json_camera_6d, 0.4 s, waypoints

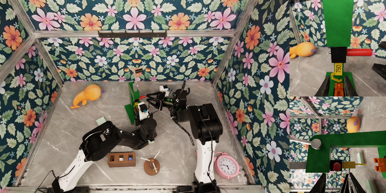R 23 9 920, -95 -22 21, 2 64 77, 36. L -36 64 917, -38 -72 58, 92 -29 25, 25. Camera 885, -1 -64 -77
{"right": {"position": [0.023, 0.009, 0.920], "rotation": [0.304, -0.738, 0.603, 0.017, 0.637, 0.771], "gripper": 0.036}, "left": {"position": [-0.036, 0.064, 0.917], "rotation": [0.014, -0.629, -0.777, 0.924, -0.289, 0.250], "gripper": 0.025}}

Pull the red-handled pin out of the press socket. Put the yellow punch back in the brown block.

{"right": {"position": [-0.005, 0.002, 0.924], "rotation": [0.301, -0.743, 0.598, 0.016, 0.631, 0.776], "gripper": 0.035}, "left": {"position": [-0.042, 0.047, 0.931], "rotation": [0.009, -0.631, -0.776, 0.926, -0.287, 0.244], "gripper": 0.040}}
